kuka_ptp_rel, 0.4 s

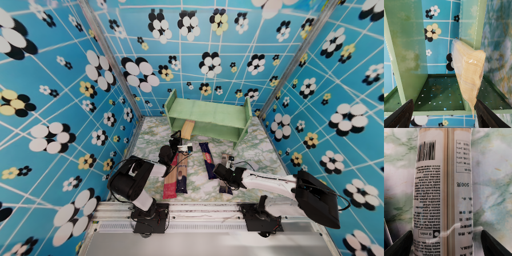R joints 55 83 35 -31 28 66, 201 -154 27, 48 -13 -87, -25 -97 1, 85. L joints -22 95 25 72 -4 90, 398 154 175, 95 -31 0, 0 -1 -100, 77. Camera -45 66 794, 64 1 -77, 0 -100 -1

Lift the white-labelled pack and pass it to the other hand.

R: PTP_REL {A1 0.04, A2 0.20, A3 -0.14, A4 0.38, A5 0.01, A6 0.05}
R: GRIP(84.7)
L: PTP_REL {A1 1.26, A2 -2.27, A3 -0.81, A4 -2.20, A5 2.61, A6 0.06}
L: GRIP(77.8)
